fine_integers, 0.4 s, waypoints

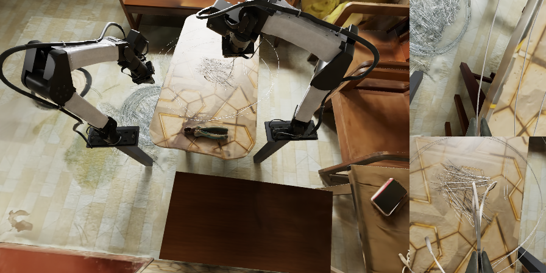R 223 -119 258, 49 -3 -87, 0 -100 4, 3. L 253 231 62, 13 -26 -96, 22 -93 28, 3. Camera -292 4 785, 34 -1 -94, -4 -100 0
22257,-11876,25752,30047,139,7870,272,25264,23101,6206,28414,3430,1470,339

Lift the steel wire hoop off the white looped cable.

22729,-11490,26730,30109,51,8488,0,25256,23128,6183,28419,3429,1466,0
